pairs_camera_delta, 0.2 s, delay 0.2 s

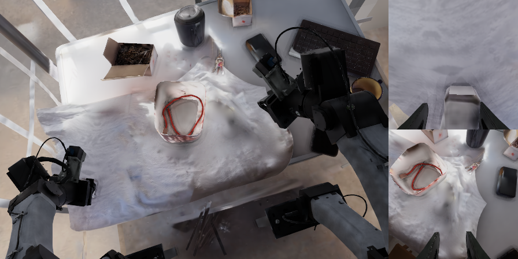R 168 -70 698, -40 -15 90, 71 -67 20, 34. L -313 158 845, 7 3 100, 99 11 -7, 62. Camera 859, -7 -32 -94

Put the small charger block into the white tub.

R: position x=+0 y=+0 z=+0 grip=-1 | L: position x=+10 y=+0 z=+9 rotation rx=-0.5 ry=+2.7 rz=+0.2 grip=+1
